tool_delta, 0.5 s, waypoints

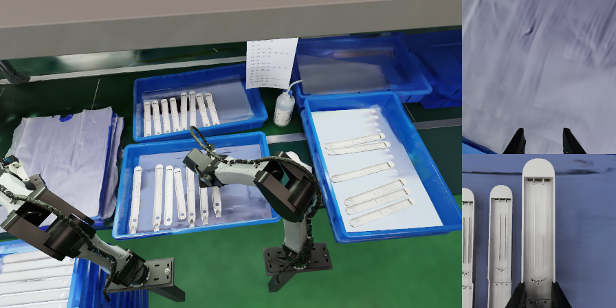R -80 873 468, -5 88 47, 99 -1 12, 25. L -633 774 370, -25 88 41, 84 -1 54, 36. Camera 939, -2 84 55, 100 2 0

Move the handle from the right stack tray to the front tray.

R491495525498501501489 L500500500500500500499
